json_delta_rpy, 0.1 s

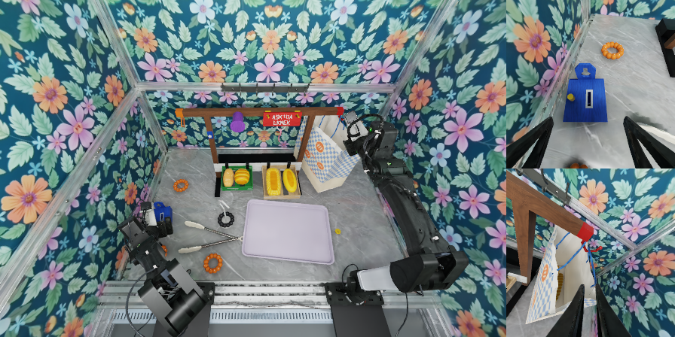R 450 -298 399, 95 -9 -29, 9 -83 55, 18. L 241 458 92, 76 19 -63, 23 -97 -1, 92. Camera -127 72 901, 63 -1 -78, 0 -100 1

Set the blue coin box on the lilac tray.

{"right": {"position": {"x": -1.1, "y": 0.3, "z": 0.8}}, "left": {"position": {"x": -1.4, "y": 1.2, "z": -3.5}, "rotation": {"roll": -0.3, "pitch": 0.3, "yaw": 0.2}, "grip": 1.00}}
